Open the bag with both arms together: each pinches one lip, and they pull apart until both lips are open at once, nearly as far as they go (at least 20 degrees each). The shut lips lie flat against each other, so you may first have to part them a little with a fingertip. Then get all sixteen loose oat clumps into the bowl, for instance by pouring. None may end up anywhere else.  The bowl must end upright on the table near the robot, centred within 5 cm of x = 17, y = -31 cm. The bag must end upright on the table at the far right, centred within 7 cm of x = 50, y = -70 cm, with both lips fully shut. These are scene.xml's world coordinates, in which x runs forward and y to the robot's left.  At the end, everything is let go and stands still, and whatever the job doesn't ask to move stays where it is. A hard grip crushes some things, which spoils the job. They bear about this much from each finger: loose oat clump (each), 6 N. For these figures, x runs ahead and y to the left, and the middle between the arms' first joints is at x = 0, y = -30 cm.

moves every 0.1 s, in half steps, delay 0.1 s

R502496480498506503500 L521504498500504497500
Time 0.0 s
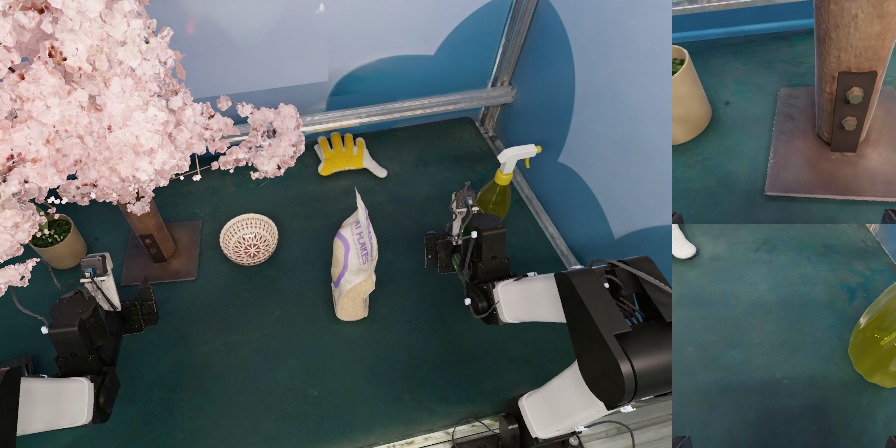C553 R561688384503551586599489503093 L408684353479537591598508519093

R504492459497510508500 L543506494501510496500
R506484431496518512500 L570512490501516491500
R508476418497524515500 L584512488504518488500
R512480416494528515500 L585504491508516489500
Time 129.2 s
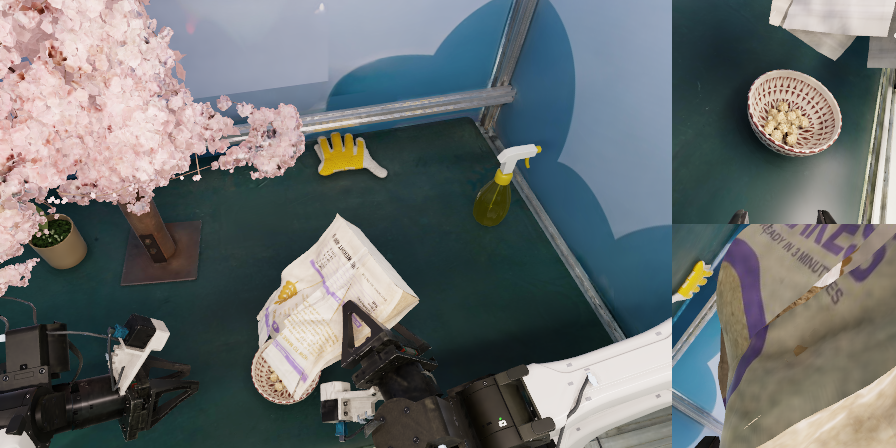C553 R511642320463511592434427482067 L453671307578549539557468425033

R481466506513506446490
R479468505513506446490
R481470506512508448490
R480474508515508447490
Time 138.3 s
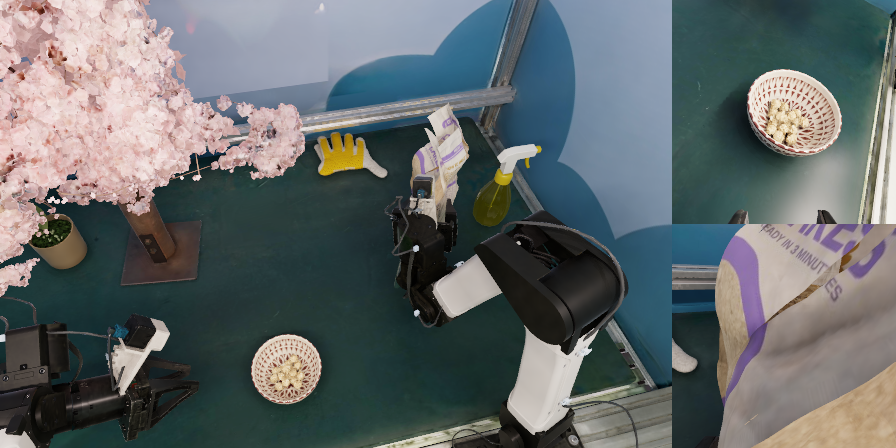C553 R548676394528516595595484475067 L453671307578549539557468425033

R522484584529500535490
R522488576530500531490
R515500562527496521490
R510508548525494513490
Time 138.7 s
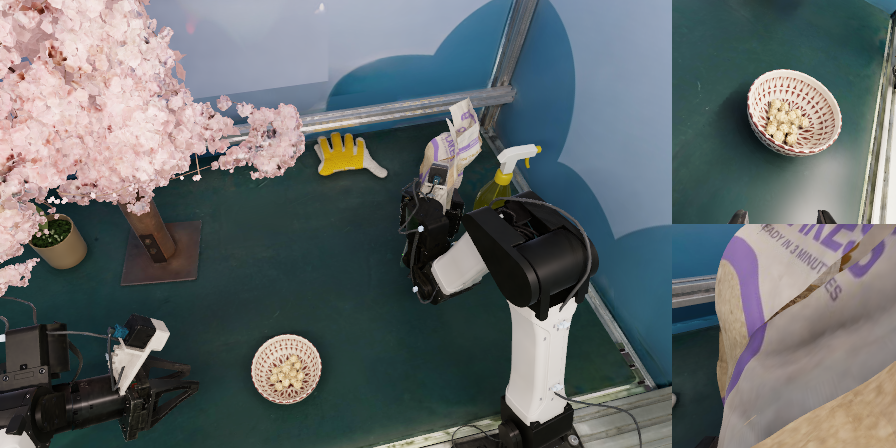C553 R554681406531515594595497469067 L453671307578549539557468425033

R501522530515492506490
R496530519508492503490
R492508514510492502490
R494522508498492499490
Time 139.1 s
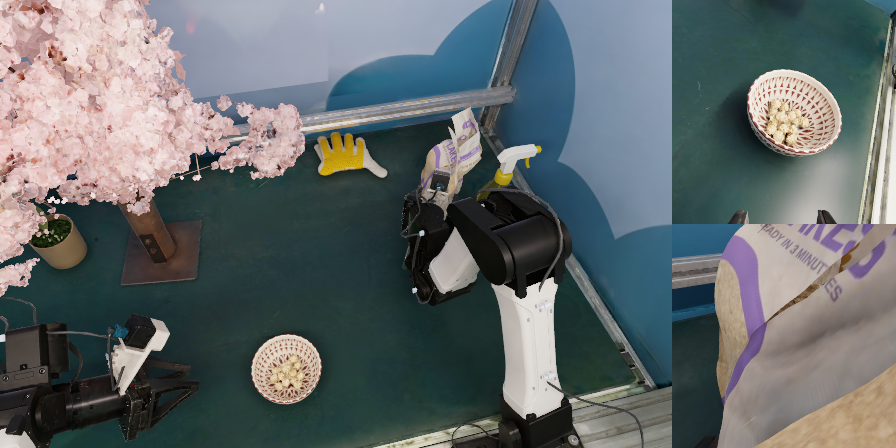C553 R556688409530515594595499469067 L453671307578549539557468425034

R498538503489492495490
R499546502485494494490
R497544500485494494527
R497544500485494494527
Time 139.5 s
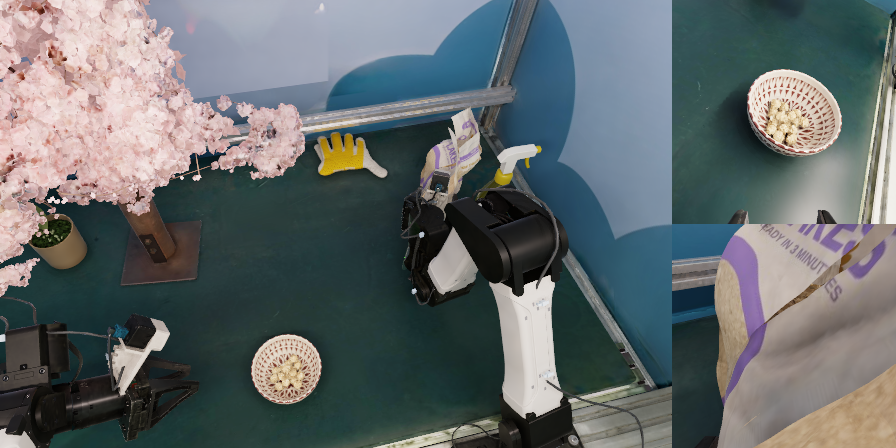C553 R556689409530514594595499469068 L453671307578549539557468425034

R498544499486494495524
R500546497485494494500
R500548497485494494500
R500546497485494494500
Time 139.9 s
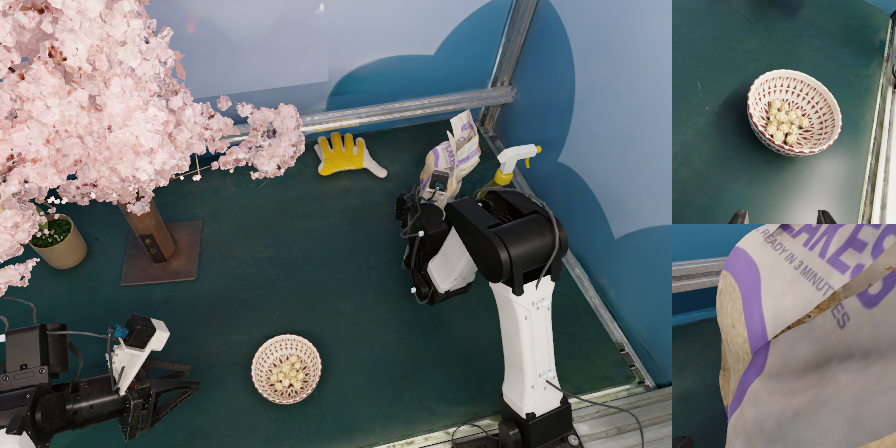C553 R555688410530514594595500470092 L453671307578549539557468425034

R502514497494496498500
R504482498503500502500
R504484498
R504486498
R502494497
R502502497
R502504497
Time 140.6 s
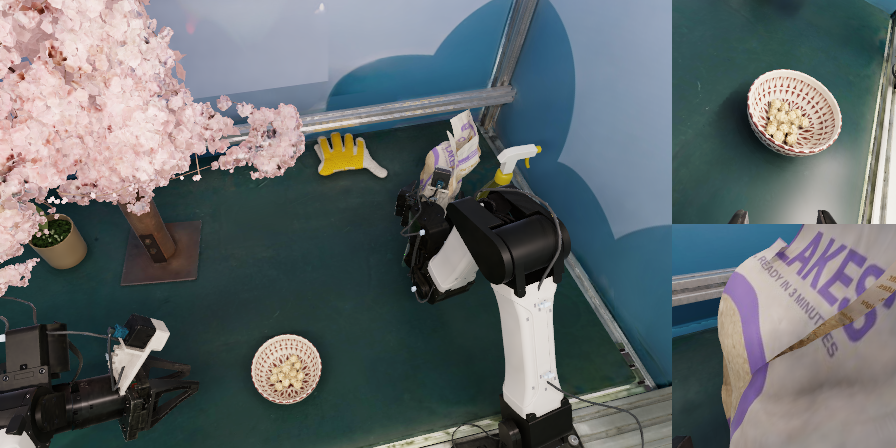C553 R555686410530512595595502469092 L453671307578549539557468425034

R502506497
R502504497
R502504497
R502504497
R502506497
R502506497
R502506497
R502506497
R506512485482502497500
R509520472466504496500
R511498464459506496500
R510484458456506496500
R510482458452506496500
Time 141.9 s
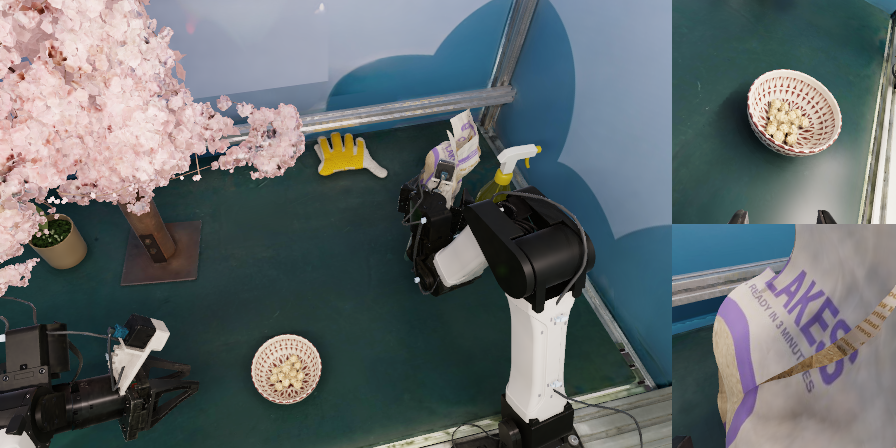C553 R557680408532519593595501467092 L453671307578549539557468425034

R507488459447504495500
R505494465444502493500
R506498467441502493500
R509502470438502491500
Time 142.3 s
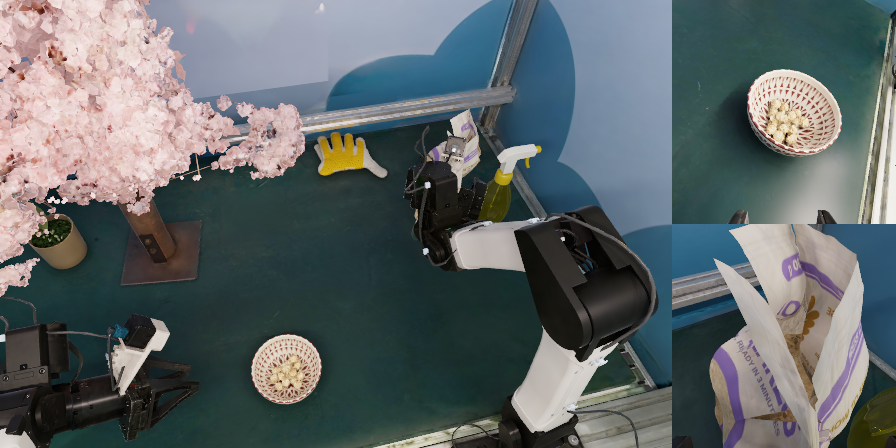C553 R558669404534533588594497465092 L453671307578549539557468425034

R512504472438502491500
R516500477436502490500
R520494482436502490500
R526498491436506487500
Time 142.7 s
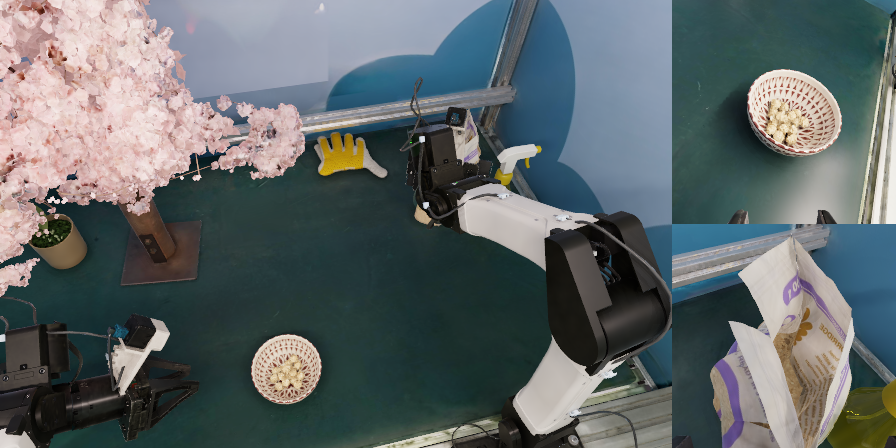C553 R558661404536549579593488465092 L453671307578549539557468425034

R527516499433506485500
R520548502438504484500
R517564497446502487500
R512560494458502490500
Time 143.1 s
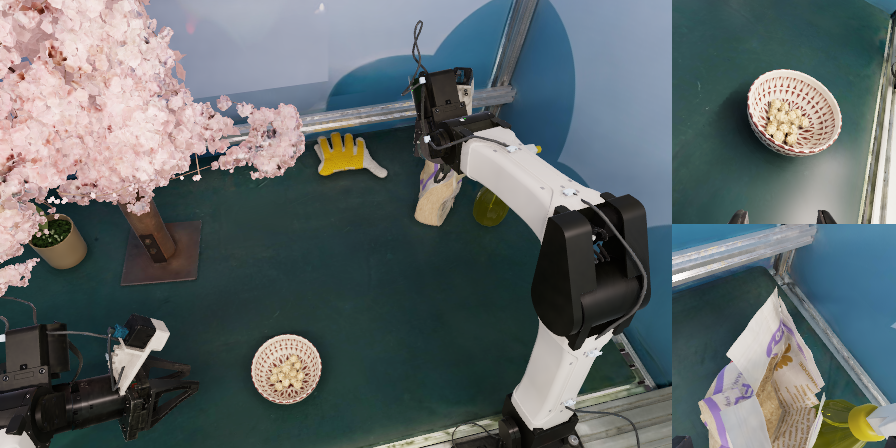C553 R561654409542562566591477465092 L453671307578549539557468425034

R507544500469502493500
R505534506477502494500
R504530508481502496500
R504532508482502495500
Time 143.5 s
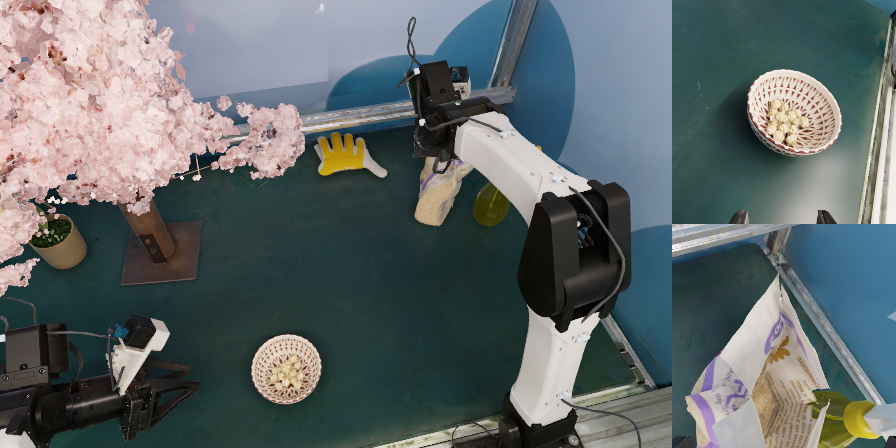C553 R562654411544565562590473466092 L453671307578549539557468425034

R506532509483502496500
R504532508483500496500
R506532502483500496500
R504532501485500497500
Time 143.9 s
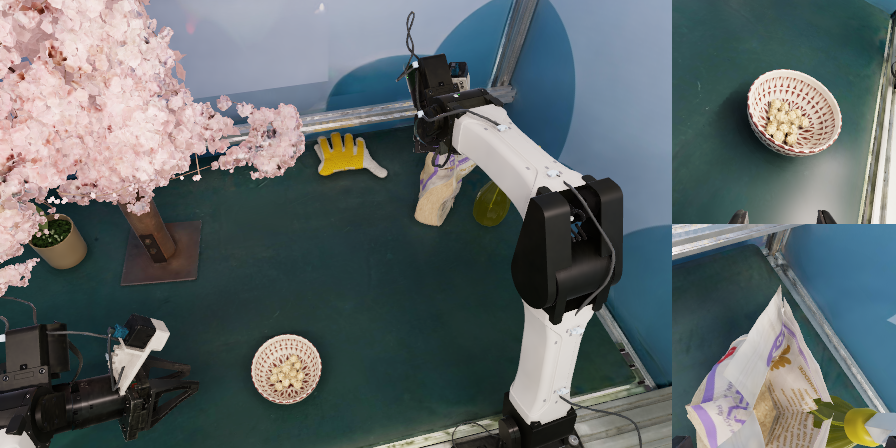C553 R562654413544566560589472465092 L453671307578549539557468425034

R504534498485500497500
R501536498485500497500
R501536498485500497500
R503536500485500497500
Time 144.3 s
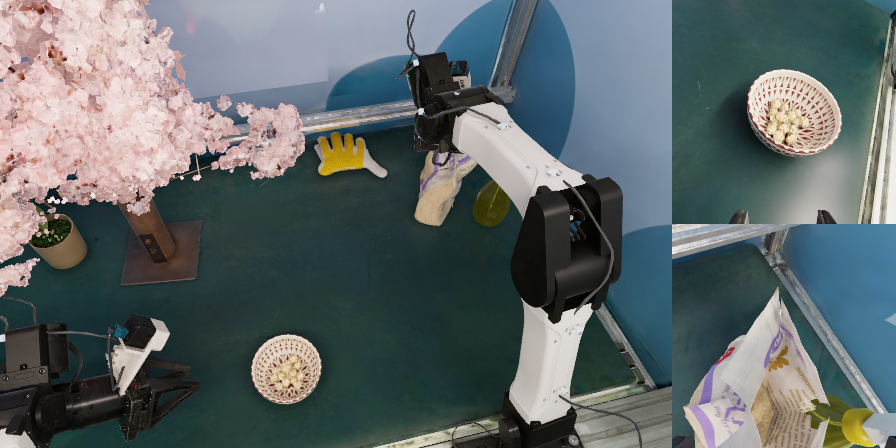C553 R562654413545566560589471465092 L453671307578549539557468425034

R501536498487500498500
R501534498488500496500
R501534498488500496500
R503534500487500498500
R501534498487500498500
R501534498488500496500
R501534498488500496500
R503540500486500495495
R504546501485498494495
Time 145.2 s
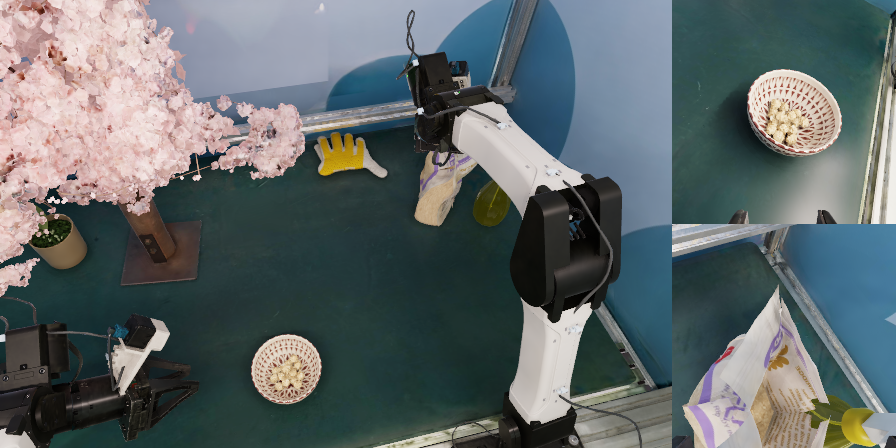C553 R562654413545567560589471465092 L453671307578549539557468425034

R506552499484498491490
R506556499482498490490
R506556499484498491494
R507556497482498490500
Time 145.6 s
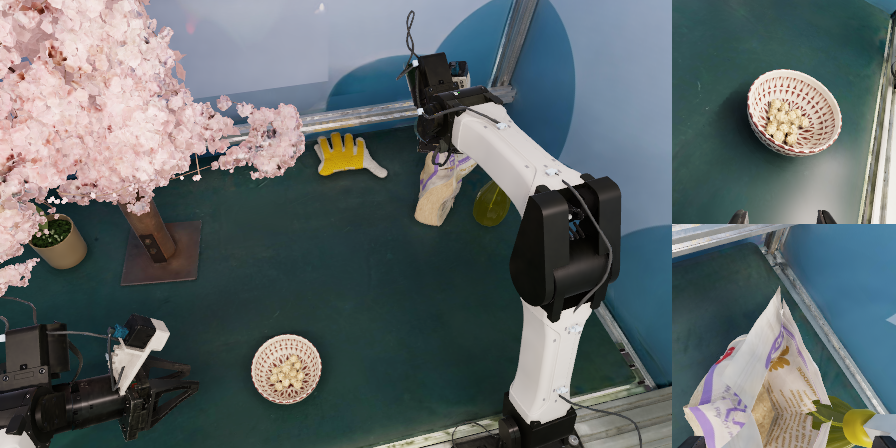C553 R562654413545567560589471466080 L453671307578549539557468425034

R507552497484498491490
R507548497484498491495
R507548497484498491490
R508548496484500491490
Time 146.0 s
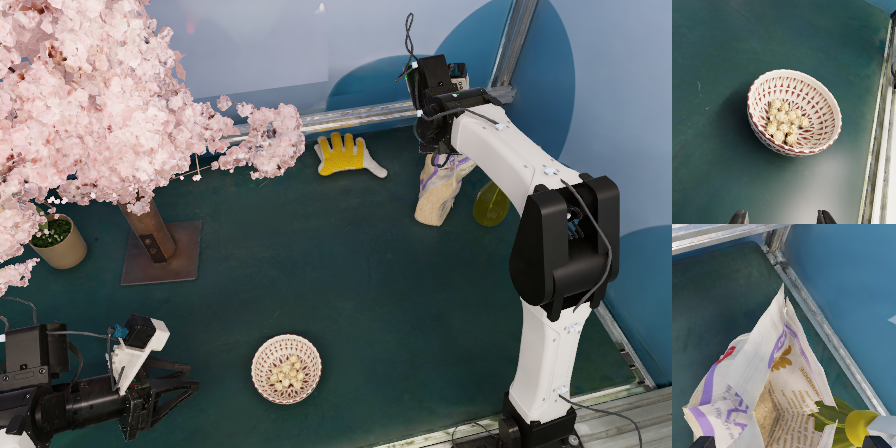C553 R562655413545567560589470466070 L453671307578549539557468425034

R508548496484500491490
R508548496484500491490
R508548496484500491490
R508548496484500491490
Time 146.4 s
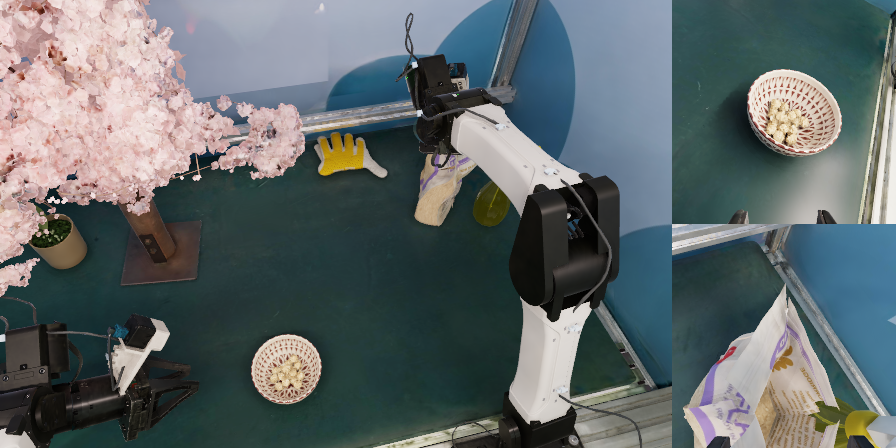C553 R562655413545567560589470466053 L453671307578549539557468425034

R508548496484500491490
R506546495485498494490
R501544496485498497490
R496544495486496500490
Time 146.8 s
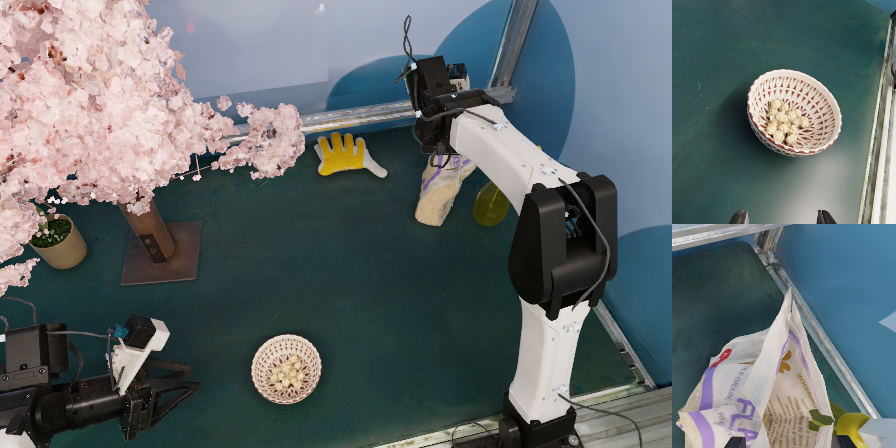C553 R563655413548565559588467465041 L453671307578549539557468425034

R495542494486496502490
R496540492486496502490
R494538491488496504490
R494538491488498504490
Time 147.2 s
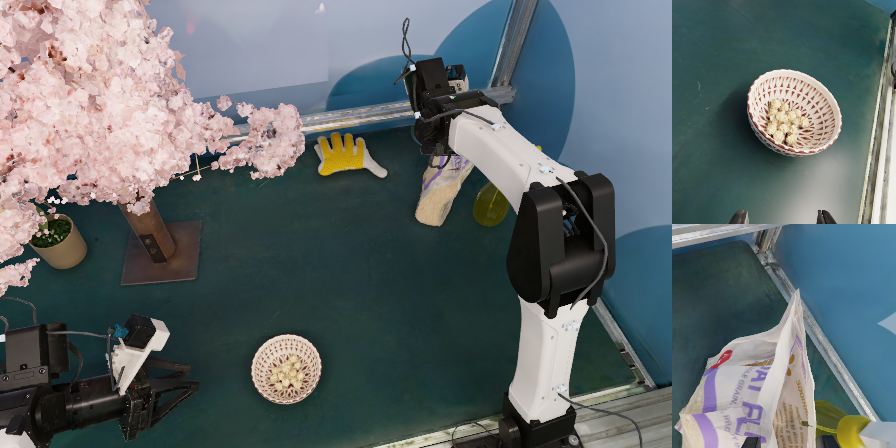C553 R564656414549565559587465466027 L453671307578549539557468425034

R494536491488498504490
R494534491487498505490
R489532495490498508490
R484532499492496511491
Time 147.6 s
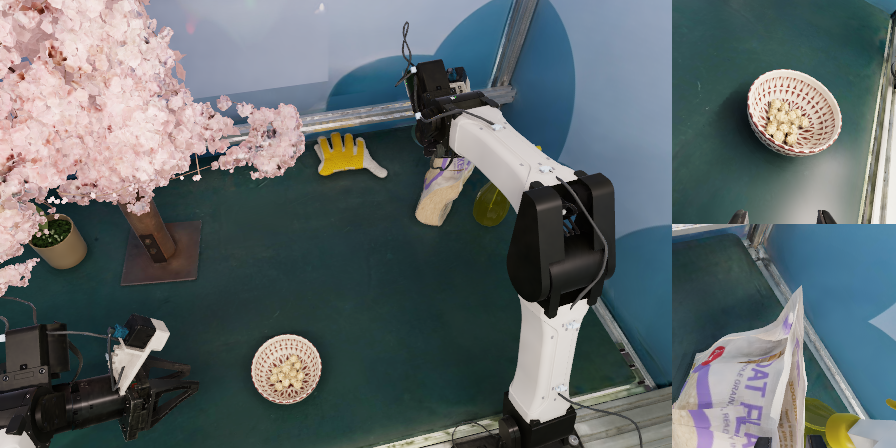C553 R566657413552564556585461466018 L453671307578549539557468425034

R478530500495496514492
R476530503497496515493
R473530503497496515495
R473530503497496515495
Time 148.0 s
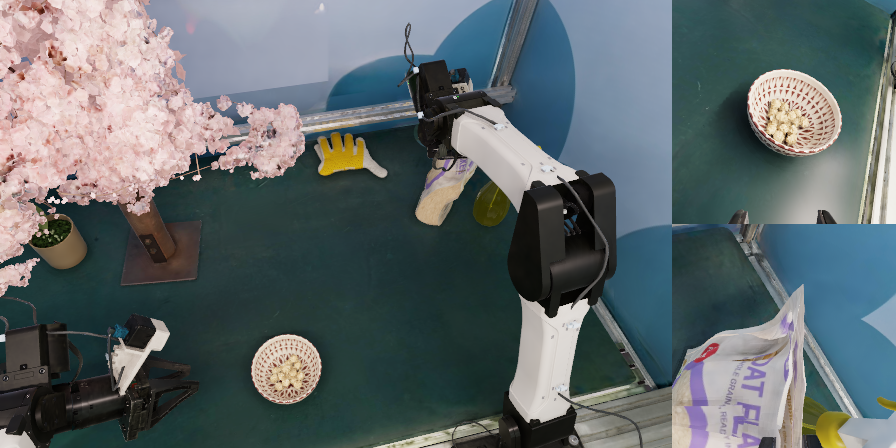C553 R567657412553564555585459466015 L453671307578549539557468425034

R473530503497496515505
R473530503497496515500
R473528503497496515534
R475528504497496515534
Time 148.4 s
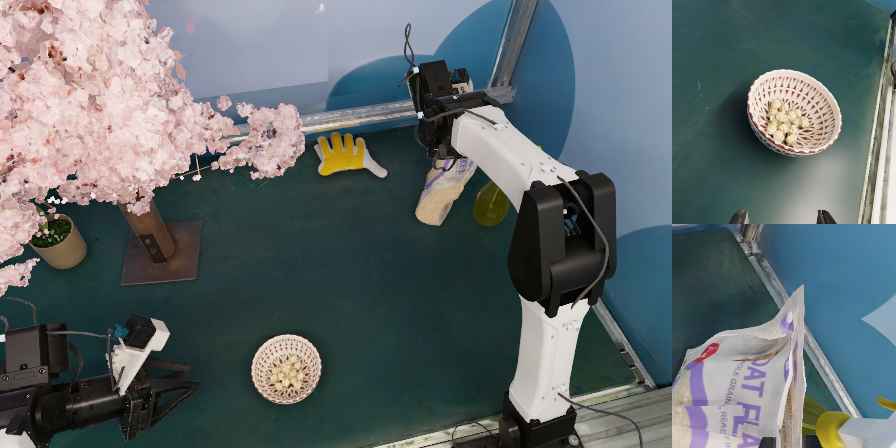C553 R566658413550566555586462467028 L453671307578549539557468425034

R484518499497498508520
R495494497
R500476497
R502476497
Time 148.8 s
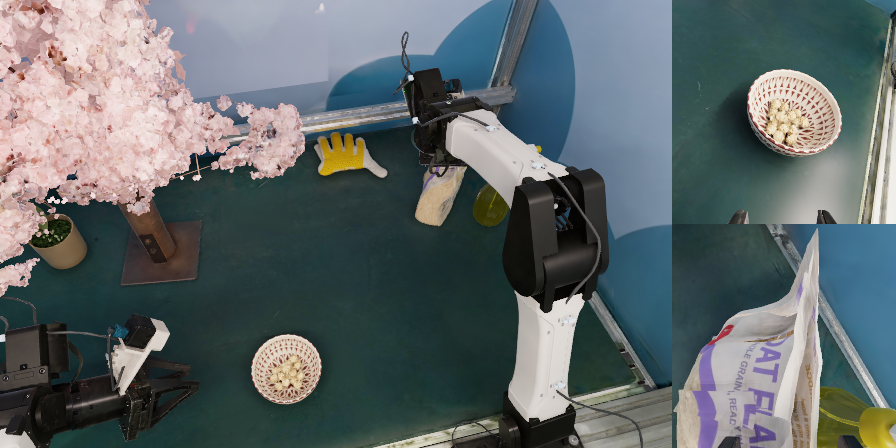C553 R563664413547570553588465469048 L453671307578549539557468425034

R499468492
R494462484
R485448472
R480434462
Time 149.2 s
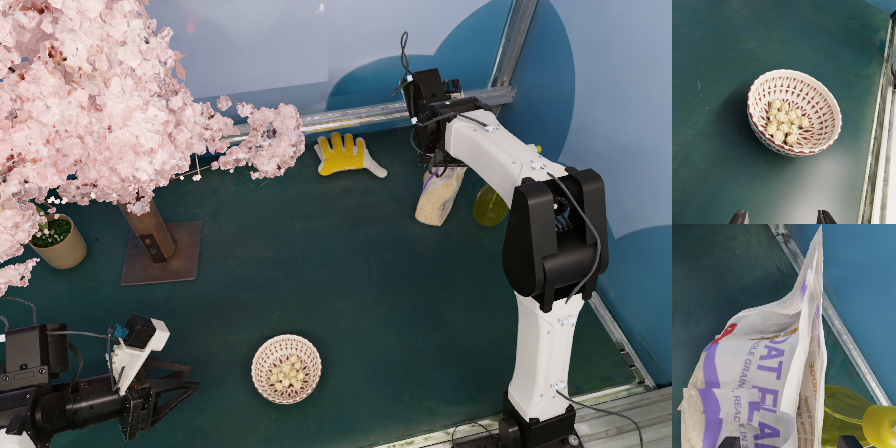C553 R562664412546571553589466469048 L453671307578549539557468425034

R482418453504500505500
R488398448506504512500
R488382443506504526500
R487372438506506533500
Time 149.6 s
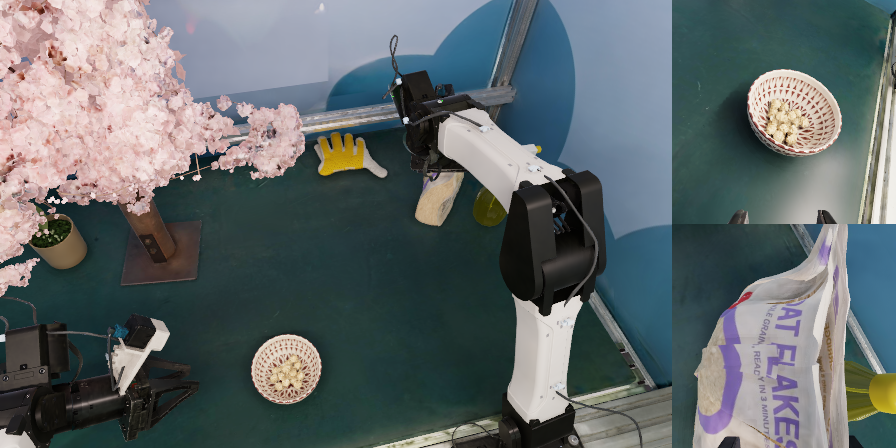C553 R558663407544575550590467470048 L453671307578549539557468425034

R489376432504506539500
R493386427501506540500
R499412438499504529500
R505432455501502516500
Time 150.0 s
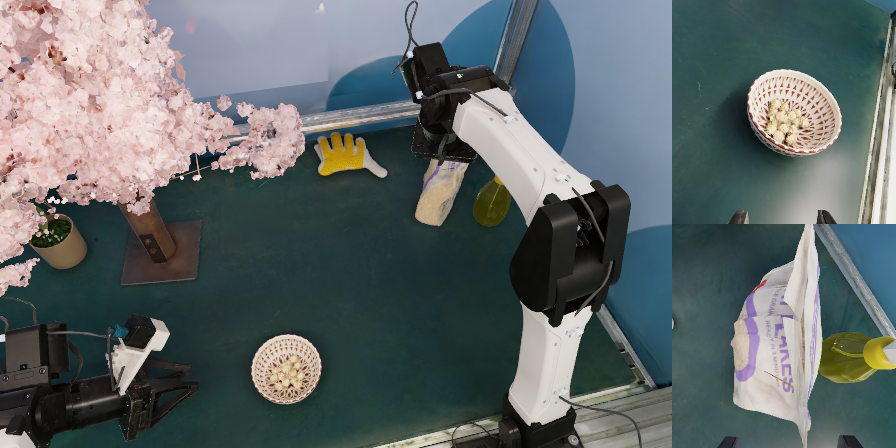C553 R554651401530582549593485468048 L453671307578549539557468425034

R512448469504502505500
R516452477506502502500
R517448483510502500500
R519446484510502500500
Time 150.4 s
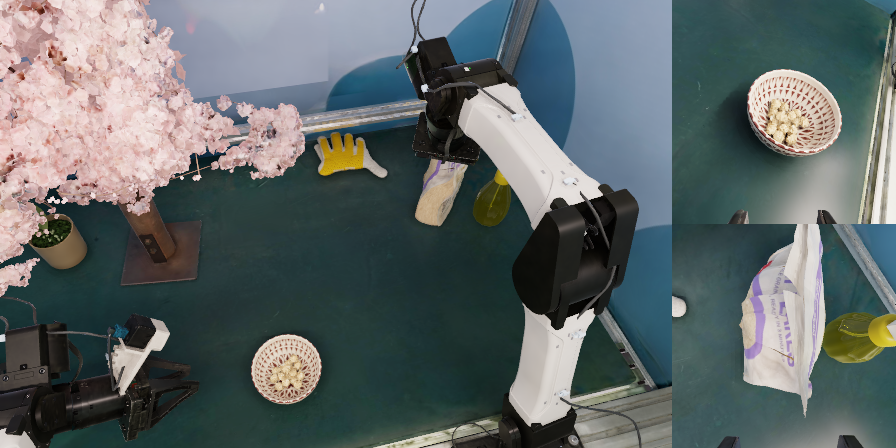C553 R553650398526585546594489467048 L453671307578549539557468425034

R519446484511502498500
R519446484509502497500
R520446485509500497500
R520446485509500497500
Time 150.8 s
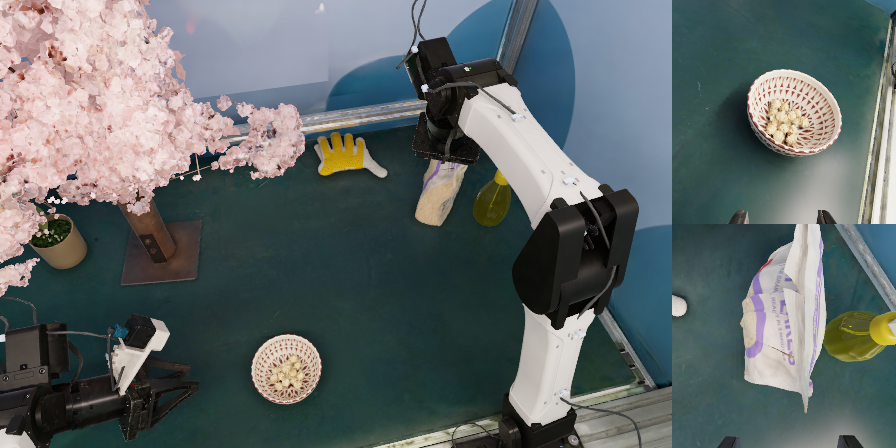C553 R553650398526585545594489467048 L453671307578549539557468425034

R519444487511500498500
R519444487511500498500
R519444487512500496500
R500500500500500500500
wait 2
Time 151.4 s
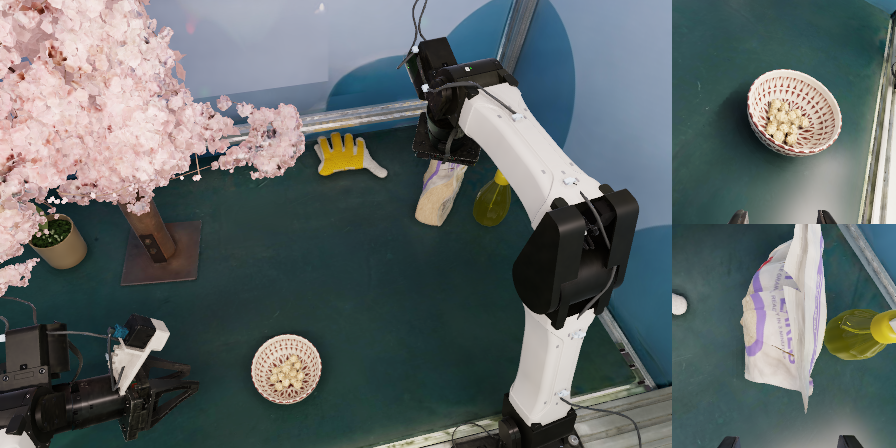C553 R553651398525586545594490467048 L453671307578549539557468425034

R507490497
R509482497
R509478497
R508480496
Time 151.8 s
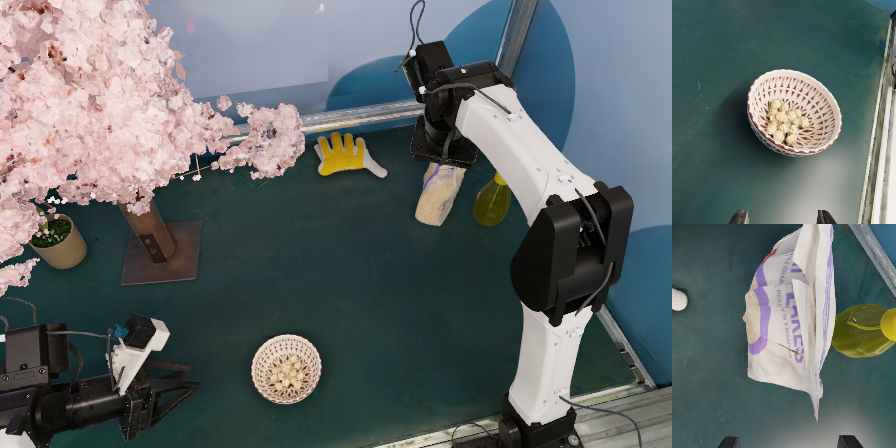C553 R552653398524587543594490467048 L453671307578549539557468425034

R515480513509498487500
R536480547521494466500
R552478575529494445500
R557478576530494440500
R544476555522498454500
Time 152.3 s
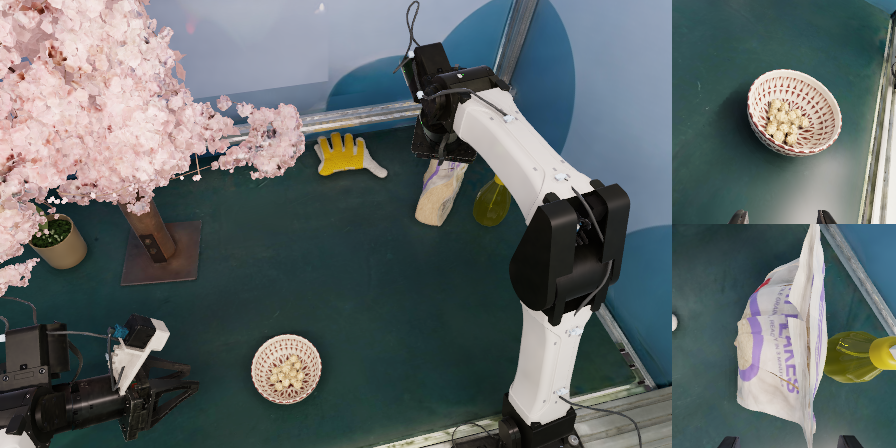C553 R555653404532580550593482468048 L453671307578549539557468425034

R532472532516500470500
R525468517511500481500
R520474509508500486500
R517478504506502487500
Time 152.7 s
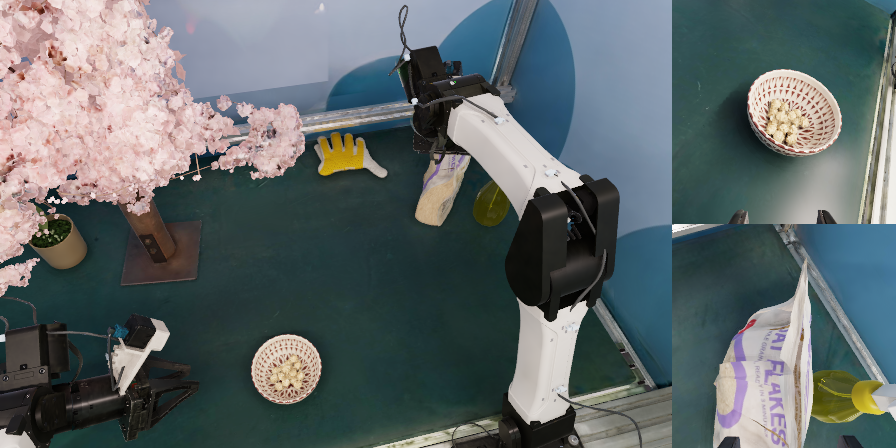C553 R558653409540573556591473469048 L453671307578549539557468425034

R516480501505502489500
R517482500502502490500
R517482500502502490500
R516482499502502490500
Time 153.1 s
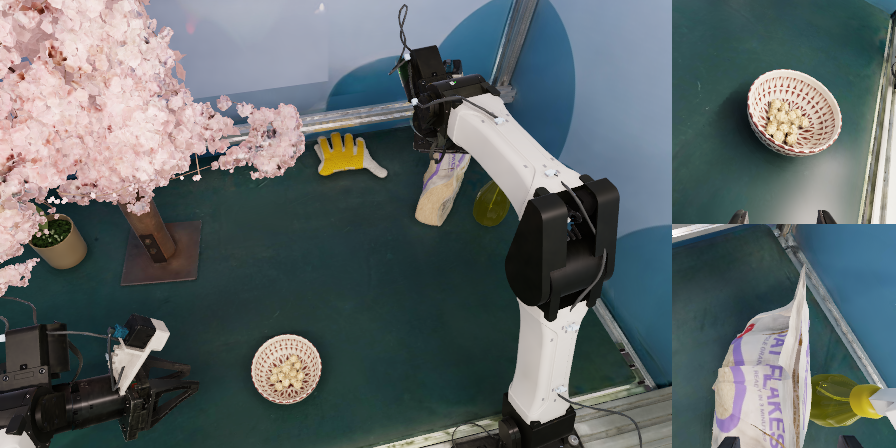C553 R558652409541572556591473468048 L453671307578549539557468425034

R514482500502502490500
R514482500502502490500
R514482500503502492500
R514482500503502492500
R514482500503502492500
R514482500503502492500
R514482500501502491500
R514484500503502492500
R510484500502500494500
R509486501
R507486500
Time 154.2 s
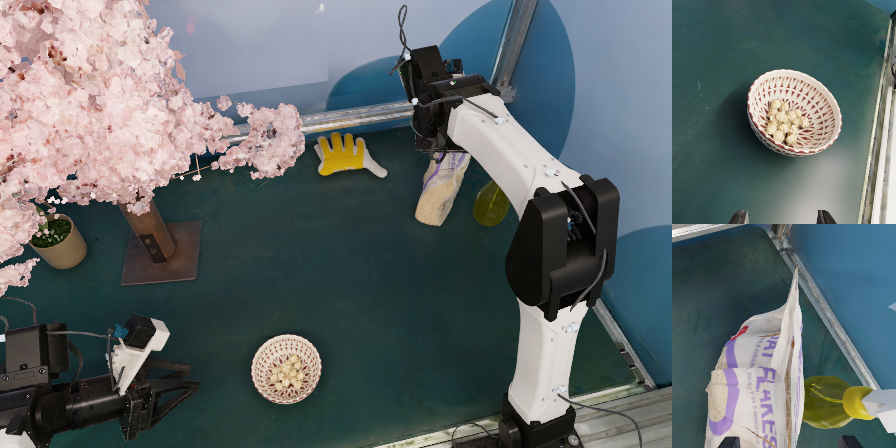C553 R559652409543571556590471468048 L453671307578549539557468425034

R507486500
R507486500
R507486500
R507486500
R507486500
R506486499
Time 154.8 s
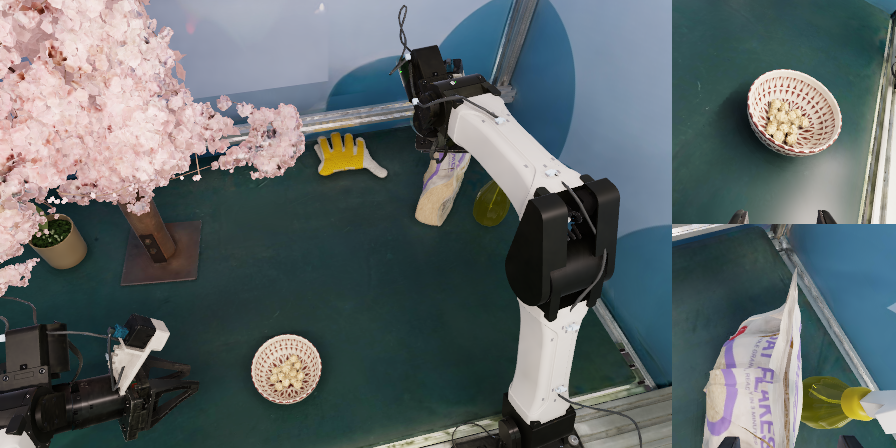C553 R559652409543571556590470469048 L453671307578549539557468425034

R503488500
R503488500
R500488500
R500488500
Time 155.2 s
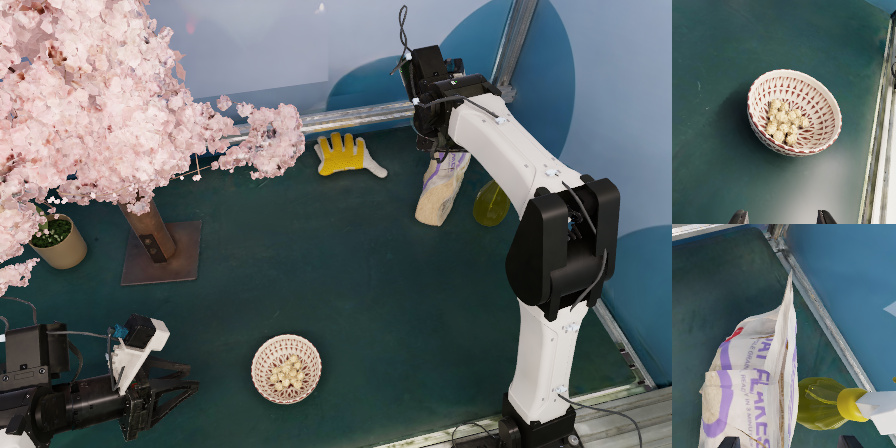C553 R560651409544570556590469468048 L453671307578549539557468425034

R500490500
R500490500
R500490500
R500490500
R500490500
R500490500
R500490500
R504498505
R506508509
R510518514
R509530519
R506540516
R504544515
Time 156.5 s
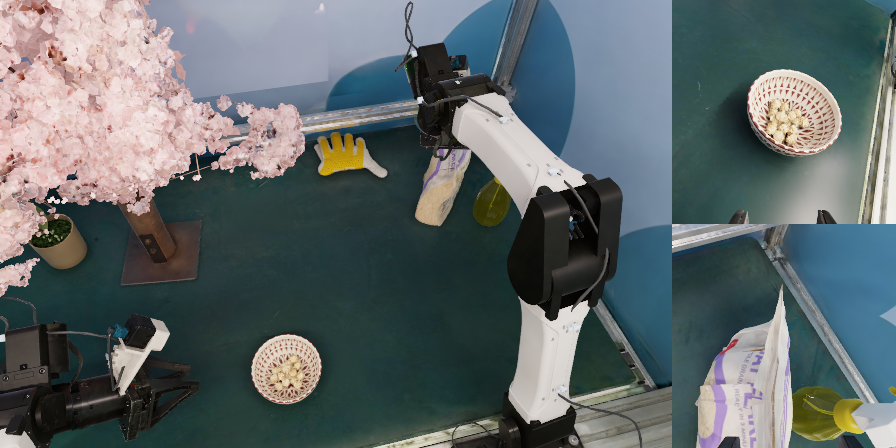C553 R562651411544569558589470467048 L453671307578549539557468425034

R501546513
R498542510
R499546509
R499550509493498500500
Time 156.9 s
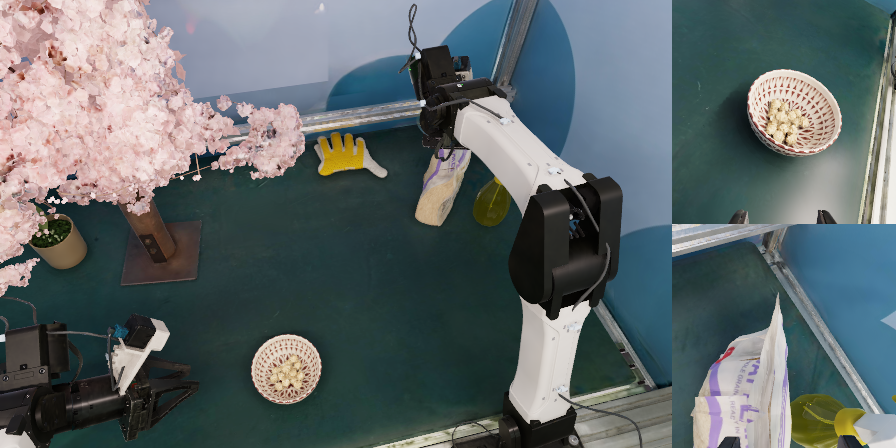C553 R563652413545568559589470466048 L453671307578549539557468425034

R500556510493498500500
R499556512493498500500
R497552508492498501500
R495544507492498501500
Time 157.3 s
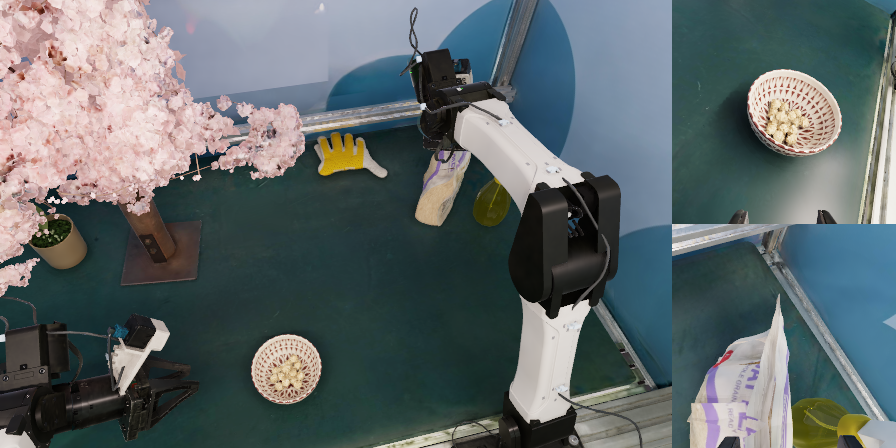C553 R563654414545567559589470466048 L453671307578549539557468425034

R493540503492498501495
R493540503492498501495
R493538503493498503490
R493538503493498503490
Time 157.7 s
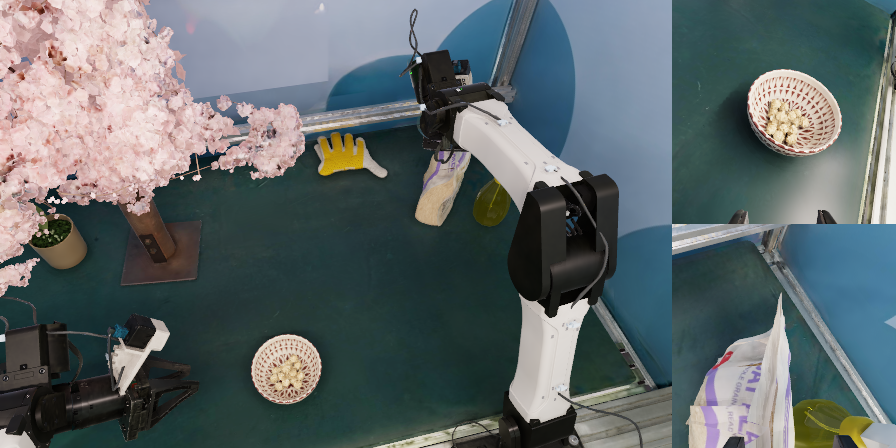C553 R564655414545567558589470466042 L453671307578549539557468425034

R493538503493498503490
R494536501494498501490
R494536501494498501490
R494534501493498500490
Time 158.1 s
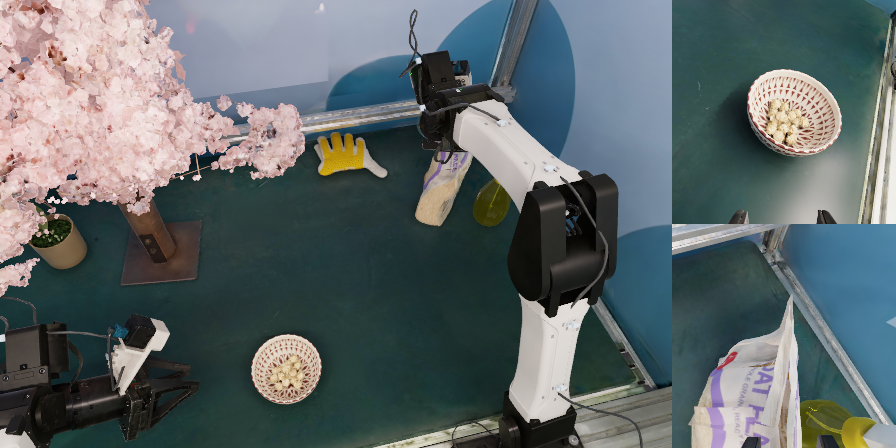C553 R563655414545567559589470466027 L453671307578549539557468425034

R496530499493498500490
R496528499493498500490
R496526499494498501491
R494526501493498503493
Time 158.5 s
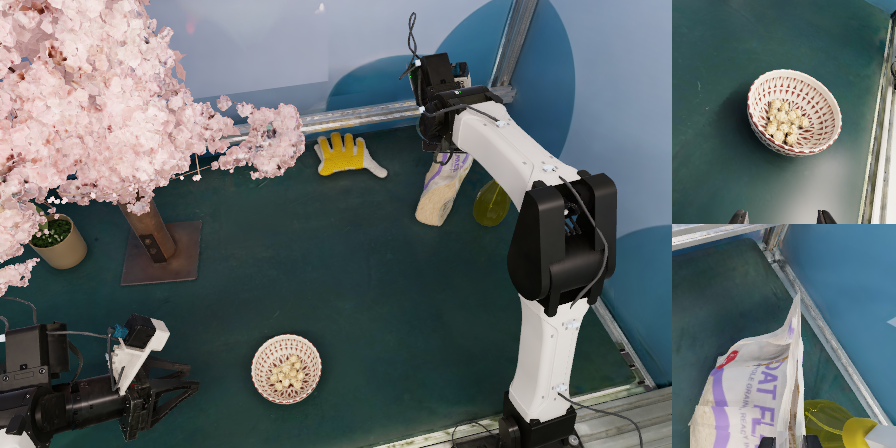C553 R564656414545567558589469467013 L453671307578549539557468425034

R493526500495498504495
R493526500495500504495
R493526500495500504495
R493526500495500504495
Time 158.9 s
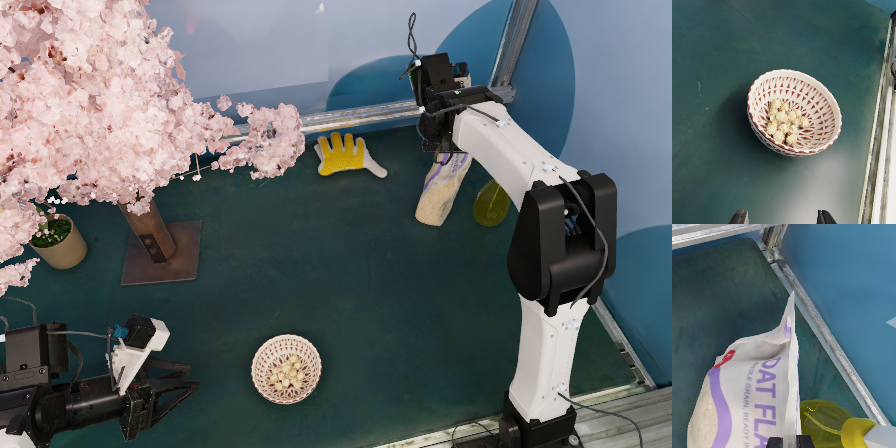C553 R564656414546567558589468467009 L453671307578549539557468425034

R493526500495500504505
R493526500495500504500
R493526500495498504500
R493526500495500504500
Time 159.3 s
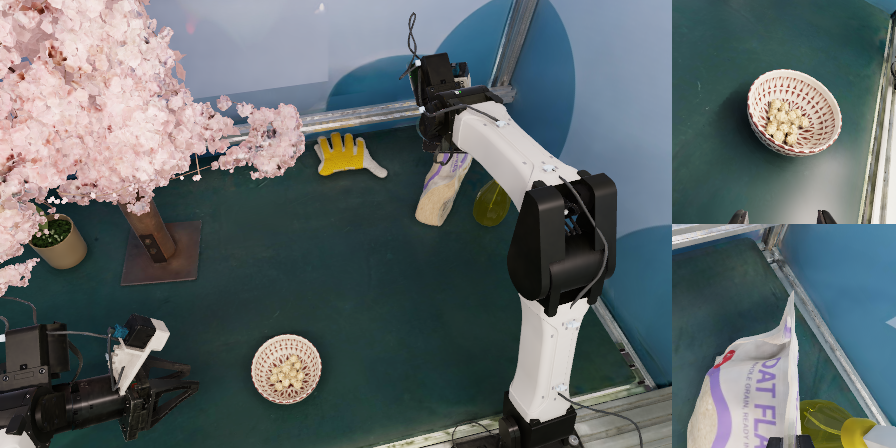C553 R564656414546567558589468467009 L453671307578549539558468425034

R493524500495500504500
R493524500495500504500
R493526500495500504500
R493524500495500504500
R493524500495500504500
R493524500495500504500
R493524500495500504500
R493524500495498504500
R493524500495498504500
R494524501
R494524501
R494524501496500502540
R494524501496500502540
R497516498497500500531
R501490496502498501509
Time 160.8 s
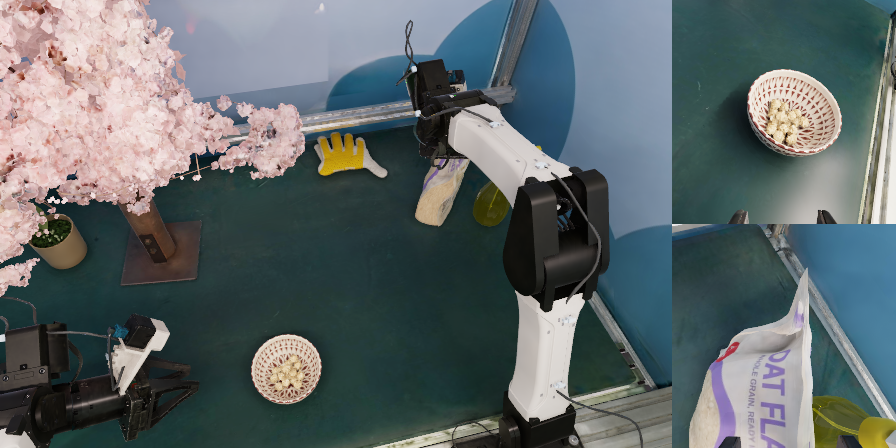C553 R563662415545570555589469468049 L453671307578549539558468425034

R502474497506498499505
R502472497
R504472498506498499500
R504472498506498499500
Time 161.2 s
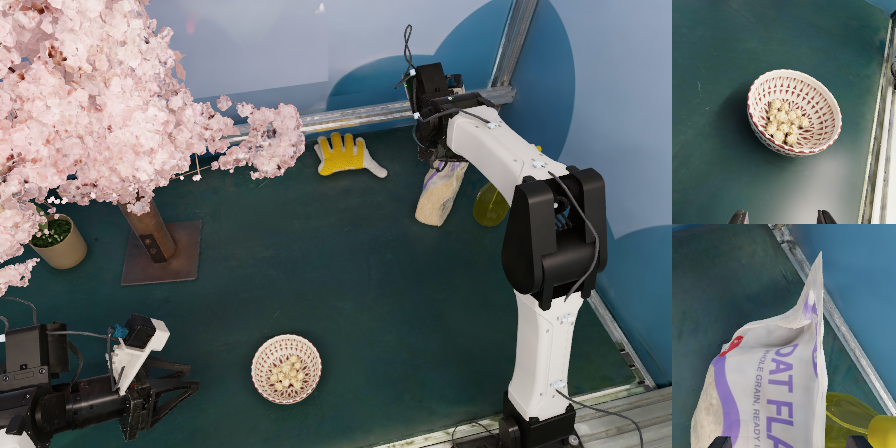C553 R562663415544571555590469468056 L453671307578549539558468425034

R504462498507498497500
R505452496507500497500
R505442493507500497500
R502430490507500497500
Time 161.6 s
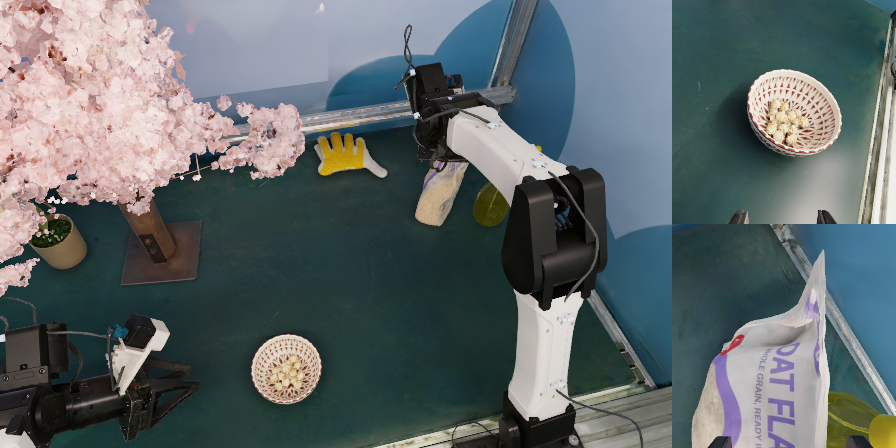C553 R562663414544572554590469468056 L453671307578549539558468425034

R499410484507500497500
R498398479507500497500
R494392467506500502500
R490398454504500505500
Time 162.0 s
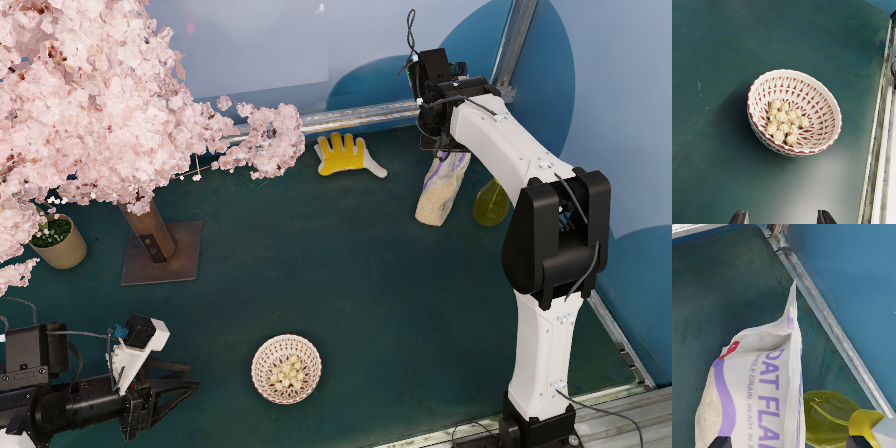C553 R562655414544571555590471467056 L453671307578549539558468425034

R483412437500500510500
R482418429500500517500
R482420429502500518500
R490422444507500515500
